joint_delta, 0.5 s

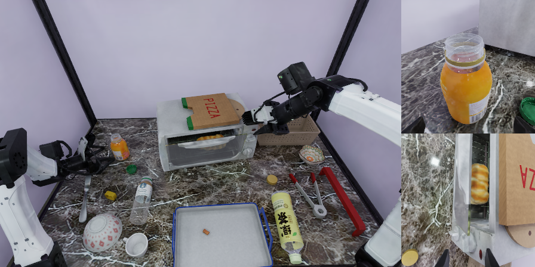R joints 28 97 96 -53 -21 -76, 364 -156 245, 33 56 -76, 86 15 48, 32. L joints 20 117 49 34 62 31, 441 403 57, 67 -69 -26, -72 -70 1, 86. Camera -159 22 684, 75 0 -66, -2 -100 -2

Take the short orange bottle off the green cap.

R514529482556506513501 L463535523556455455499
